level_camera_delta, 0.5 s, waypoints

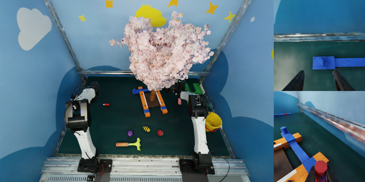R 220 810 744, -85 19 49, 50 0 86, 17. L -402 786 500, -71 71 1, 0 -1 100, 46. Camera 870, 1 77 64, 100 -1 0

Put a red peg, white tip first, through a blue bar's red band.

R499503502500501500483 L500500500500500500501
